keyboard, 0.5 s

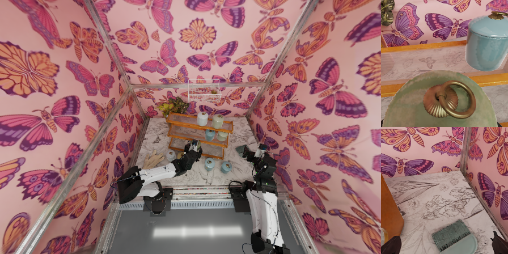R 419 666 344, 19 26 95, 98 0 -20, 94. L 26 695 389, 29 31 91, 94 8 -33, 76. Camera 893, -1 77 63, 100 1 0

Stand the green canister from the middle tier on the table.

L> d6 f51 s26 e1 x16
